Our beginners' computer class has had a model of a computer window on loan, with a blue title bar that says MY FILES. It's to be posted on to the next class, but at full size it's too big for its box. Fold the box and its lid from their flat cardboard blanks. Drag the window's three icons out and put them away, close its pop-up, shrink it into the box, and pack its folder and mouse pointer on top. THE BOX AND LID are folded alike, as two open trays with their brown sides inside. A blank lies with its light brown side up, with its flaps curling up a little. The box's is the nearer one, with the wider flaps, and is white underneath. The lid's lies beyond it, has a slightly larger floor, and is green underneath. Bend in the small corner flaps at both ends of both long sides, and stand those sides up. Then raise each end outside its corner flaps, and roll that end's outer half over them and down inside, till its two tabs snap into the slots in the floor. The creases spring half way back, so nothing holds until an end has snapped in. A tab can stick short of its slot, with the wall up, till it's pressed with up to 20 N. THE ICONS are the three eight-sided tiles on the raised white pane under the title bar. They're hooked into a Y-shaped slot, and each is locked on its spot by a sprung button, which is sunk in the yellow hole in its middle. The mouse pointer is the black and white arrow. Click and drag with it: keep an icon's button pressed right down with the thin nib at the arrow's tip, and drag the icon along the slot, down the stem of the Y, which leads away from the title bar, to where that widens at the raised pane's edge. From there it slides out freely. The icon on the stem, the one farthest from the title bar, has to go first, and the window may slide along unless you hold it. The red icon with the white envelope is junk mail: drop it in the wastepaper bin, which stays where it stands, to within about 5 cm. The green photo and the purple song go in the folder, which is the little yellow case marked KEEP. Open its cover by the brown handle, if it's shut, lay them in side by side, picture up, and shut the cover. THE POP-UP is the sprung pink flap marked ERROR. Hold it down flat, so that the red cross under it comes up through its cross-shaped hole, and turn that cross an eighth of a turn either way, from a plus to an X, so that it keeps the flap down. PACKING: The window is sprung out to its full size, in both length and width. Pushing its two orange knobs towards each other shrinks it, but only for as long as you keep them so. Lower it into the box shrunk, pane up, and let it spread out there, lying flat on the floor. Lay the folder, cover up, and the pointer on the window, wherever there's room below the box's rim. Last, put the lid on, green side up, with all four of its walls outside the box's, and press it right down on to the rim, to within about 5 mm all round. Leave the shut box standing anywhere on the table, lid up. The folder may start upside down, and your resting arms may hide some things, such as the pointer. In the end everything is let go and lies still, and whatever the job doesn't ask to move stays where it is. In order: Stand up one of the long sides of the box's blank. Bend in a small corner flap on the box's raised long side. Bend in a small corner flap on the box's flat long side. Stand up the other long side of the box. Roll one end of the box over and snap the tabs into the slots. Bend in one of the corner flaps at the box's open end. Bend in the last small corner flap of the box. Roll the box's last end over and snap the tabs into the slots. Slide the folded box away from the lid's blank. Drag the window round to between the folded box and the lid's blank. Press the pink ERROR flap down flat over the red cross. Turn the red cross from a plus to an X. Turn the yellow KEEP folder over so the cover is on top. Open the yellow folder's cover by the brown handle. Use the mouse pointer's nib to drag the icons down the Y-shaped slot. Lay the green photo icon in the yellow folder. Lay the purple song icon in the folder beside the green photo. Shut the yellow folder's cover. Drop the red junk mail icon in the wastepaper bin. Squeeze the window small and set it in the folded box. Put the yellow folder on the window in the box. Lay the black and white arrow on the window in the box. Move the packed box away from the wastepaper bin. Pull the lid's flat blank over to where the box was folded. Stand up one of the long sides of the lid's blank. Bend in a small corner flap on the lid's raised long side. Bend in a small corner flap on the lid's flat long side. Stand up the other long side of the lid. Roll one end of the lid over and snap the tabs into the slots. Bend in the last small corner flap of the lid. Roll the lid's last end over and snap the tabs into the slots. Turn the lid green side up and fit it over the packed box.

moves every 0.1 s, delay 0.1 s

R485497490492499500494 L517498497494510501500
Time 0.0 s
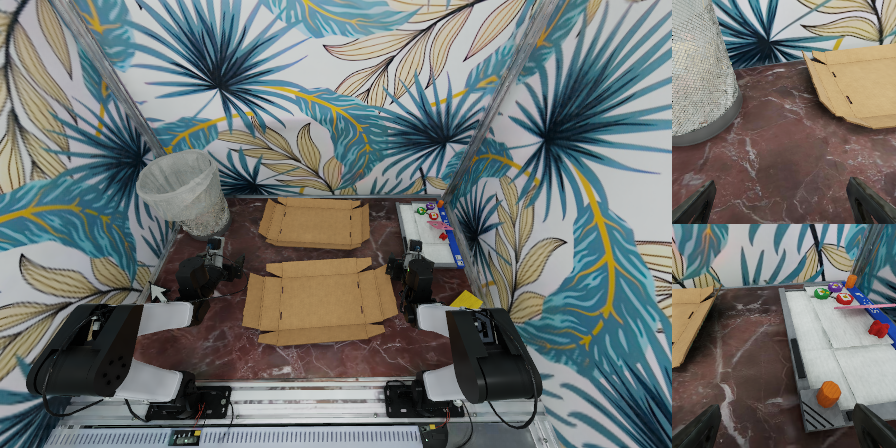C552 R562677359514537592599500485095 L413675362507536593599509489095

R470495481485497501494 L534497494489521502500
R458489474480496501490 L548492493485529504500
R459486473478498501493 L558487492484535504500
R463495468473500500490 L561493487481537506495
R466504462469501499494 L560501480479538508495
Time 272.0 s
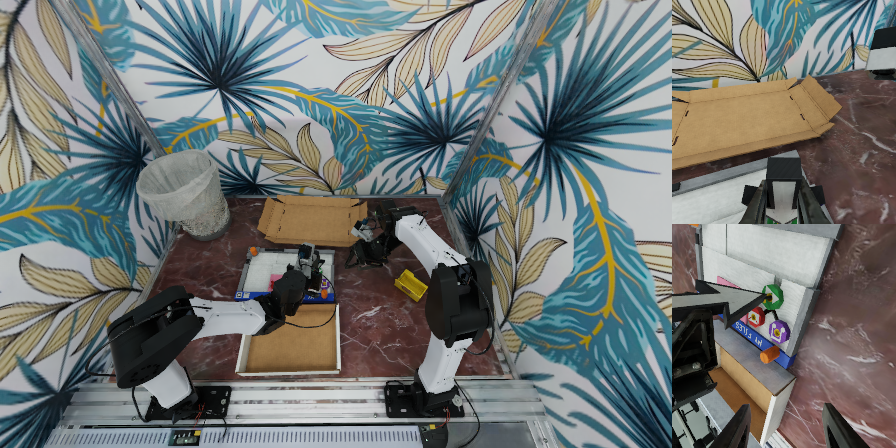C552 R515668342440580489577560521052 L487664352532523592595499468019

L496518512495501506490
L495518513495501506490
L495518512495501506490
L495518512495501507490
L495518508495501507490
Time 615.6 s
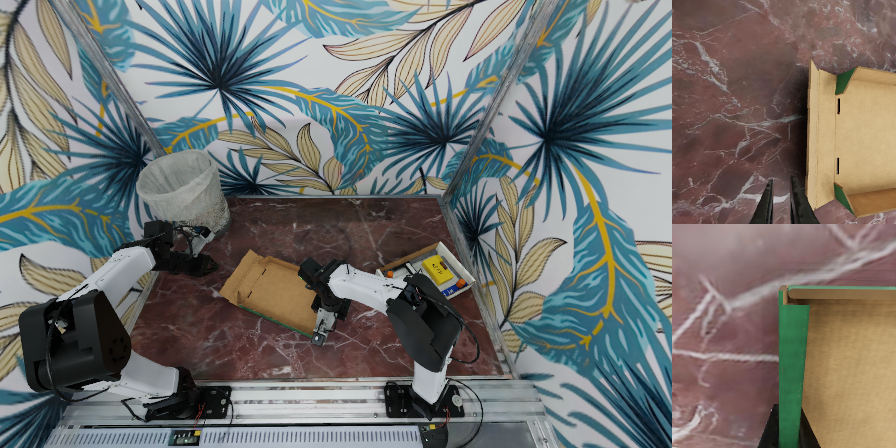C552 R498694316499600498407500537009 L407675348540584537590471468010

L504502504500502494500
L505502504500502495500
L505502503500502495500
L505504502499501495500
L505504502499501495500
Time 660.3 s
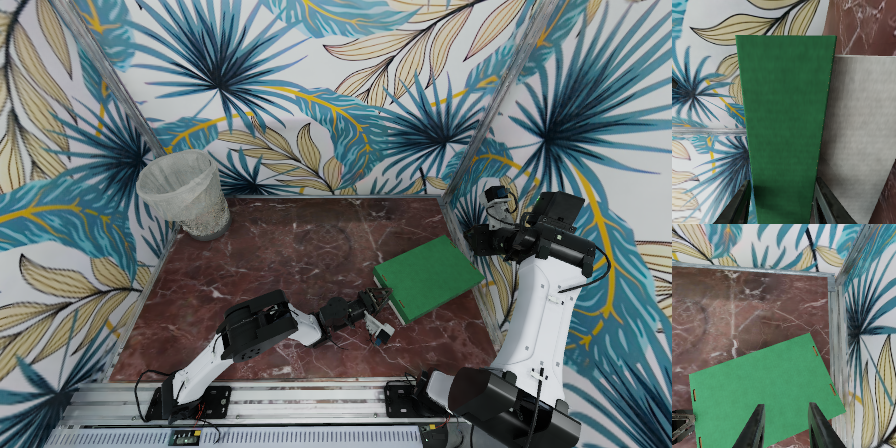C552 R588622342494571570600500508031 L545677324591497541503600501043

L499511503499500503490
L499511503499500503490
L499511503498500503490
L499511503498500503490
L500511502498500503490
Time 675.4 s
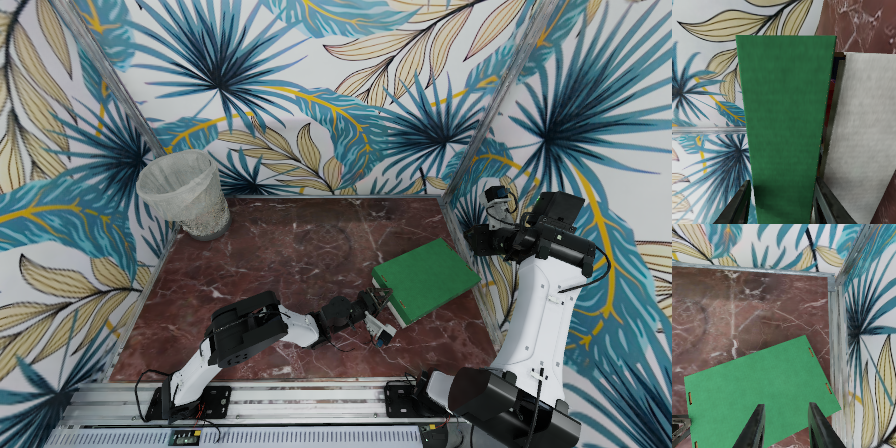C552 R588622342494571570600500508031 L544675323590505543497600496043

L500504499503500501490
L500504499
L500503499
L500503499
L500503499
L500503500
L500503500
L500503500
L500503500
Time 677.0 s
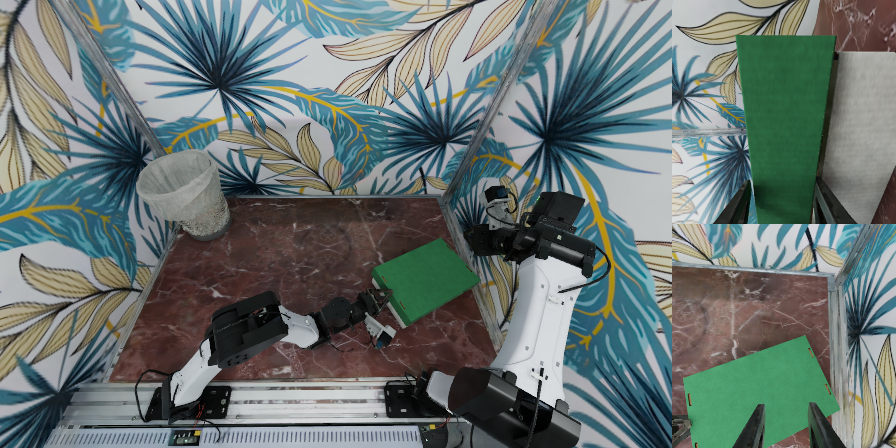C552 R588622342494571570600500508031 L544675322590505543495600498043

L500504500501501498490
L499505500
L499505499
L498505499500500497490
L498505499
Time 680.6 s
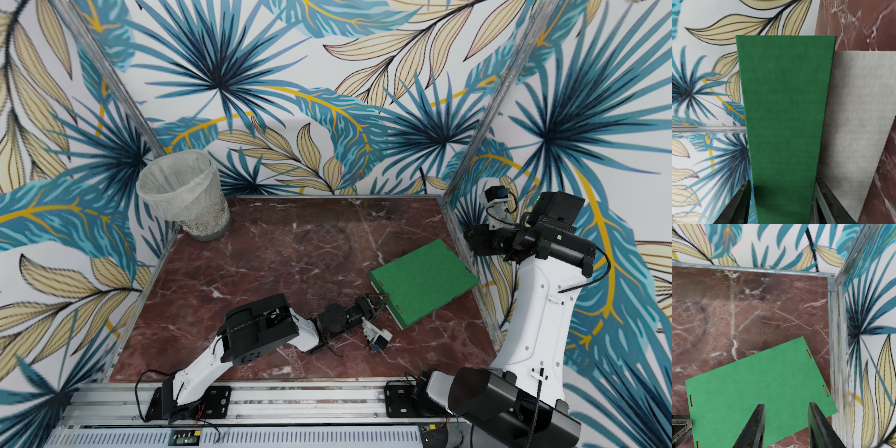C552 R588622342494571570600500508031 L543680322590498543502600501043

L500504502
L500504502
L500504503
L500504502
L501504502
L500504503
L500504503
L500504503
L500504502
L500504502
L501504502
L500503502500500501514
L500502501
L500501501500500500511
L499498502
L492499500
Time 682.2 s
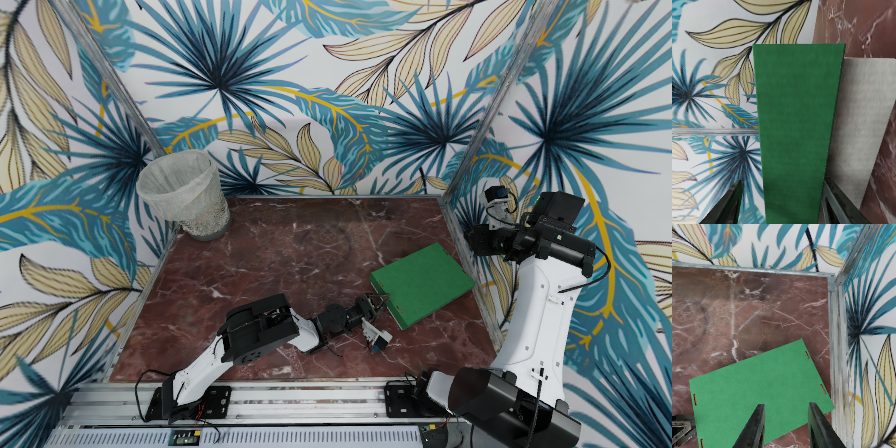C552 R588622342494571570600500508031 L543680321591499542501600500056

L485499497
L480496494
L479489494
L484465497502497497500
L487450498503497497500
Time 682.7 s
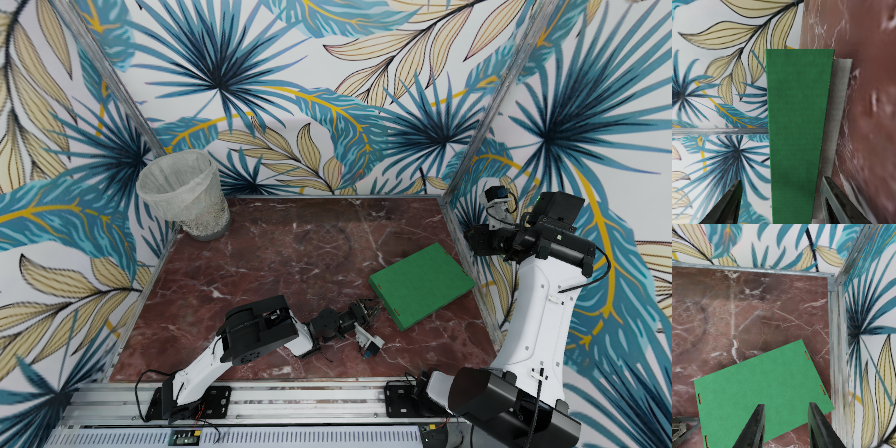C552 R588622342494571570600500508031 L537684318591502541498600498056

L491438500503497496500
L491437500503497497500
L493460501
L494484502500497503500
L496500502499497504500
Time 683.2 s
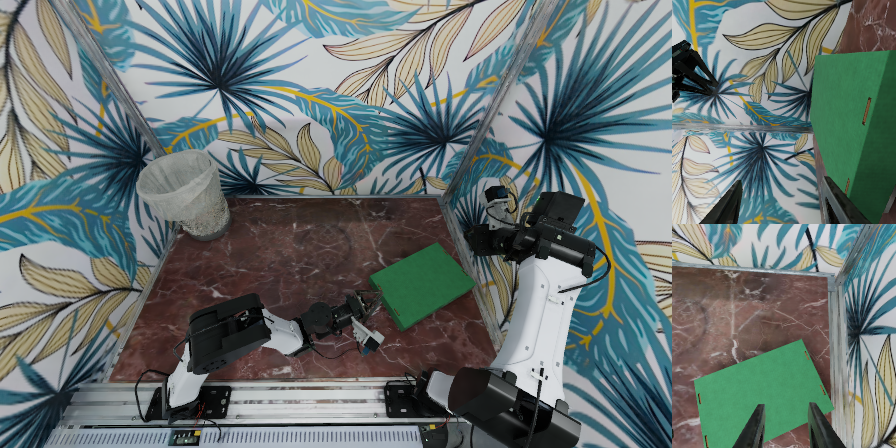C552 R588622342494571570600500508031 L535664317591494541506600502056

L496504503499497505500
L497500503500497503500
L497498503500497502500
L497497503500497502500
L497497503500497502500
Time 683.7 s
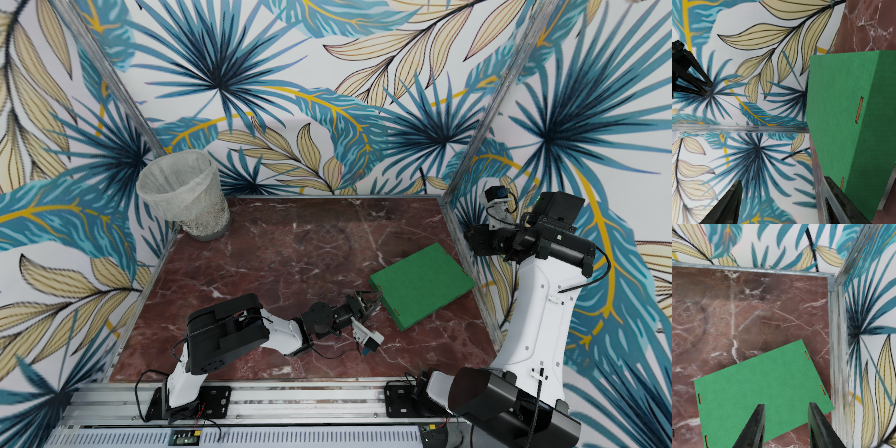C552 R588622342494571570600500508031 L535666316591497541503600501056

L497497503500497502500
L497496503500497501500
L497495503501497501500
L497494502
L497494502
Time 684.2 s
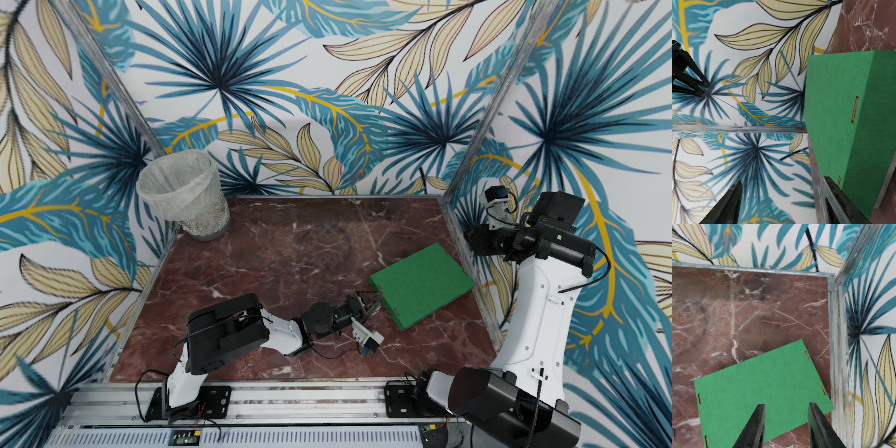C552 R588622342494571570600500508031 L535666316591498541502600500056

L497494502
L497494503
L496494503
L497494502
L496494503
L497493503
L497493503
L497493503
L497493503
L497493503
L497493502
L497494502
L498497501
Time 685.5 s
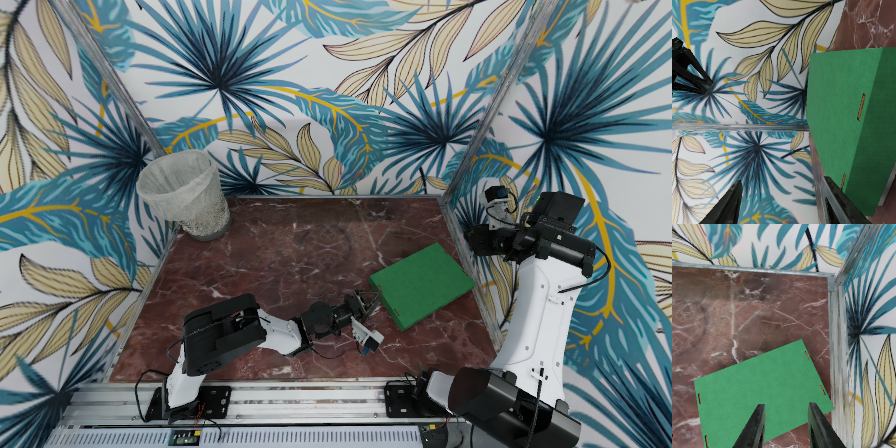C552 R588622342494571570600500508031 L534665317591498542502600500056

done
